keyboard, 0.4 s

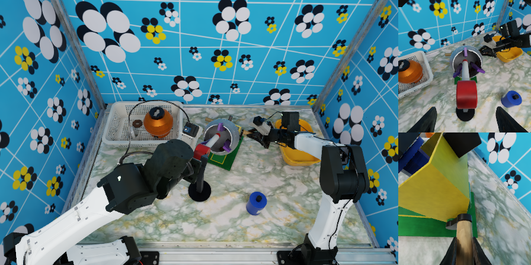R 242 771 612, -75 49 45, 40 -20 89, 19. L -4 525 347, 41 49 77, 88 -1 -47, 74. Camera 876, 2 78 62, 100 -2 0

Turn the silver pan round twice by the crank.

R> d4 f42 w8 k1 x13
